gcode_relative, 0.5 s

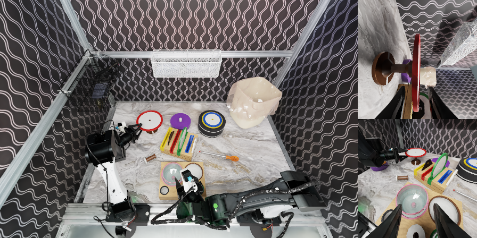R 111 50 171, 84 42 -34, 44 -90 -1, 52. L 442 299 91, 77 -64 -7, 5 -4 100, 38. Camera -130 56 870, 63 1 -77, 1 -100 -1

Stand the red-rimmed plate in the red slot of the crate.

T1 G91 G1 X0.0 Y0.0 Z0.0 A0.0 B0.0 C0.0 S52.9
T2 G91 G1 X0.8 Y0.2 Z-1.2 A-0.1 B0.3 C0.3 S13.8
